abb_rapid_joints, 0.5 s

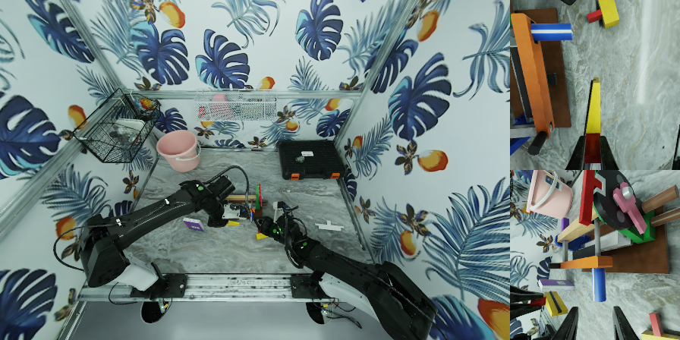R joints 41 63 14 23 -6 60, 230 -81 102, 59 67 -45, 6 -59 -80, 34. L joints -39 93 75 -61 7 48, 220 59 132, 3 -20 -98, -100 3 -4, 14. Camera -56 -61 808, 63 0 -78, 0 -100 0
T_ROB_R: MoveAbsJ [41.0,62.9,14.1,22.6,-5.6,60.2], vmax, fine, tool0;
T_ROB_R: g_MoveTo 33.7;
T_ROB_L: MoveAbsJ [-38.6,92.9,75.3,-61.5,7.1,47.5], vmax, fine, tool0;
T_ROB_L: g_MoveTo 13.6;

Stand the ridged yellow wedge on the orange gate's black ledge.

T_ROB_R: g_MoveTo 34.7;
T_ROB_L: MoveAbsJ [-36.2,101.4,95.4,-72.1,4.4,49.5], vmax, fine, tool0;
T_ROB_L: g_MoveTo 0.0;
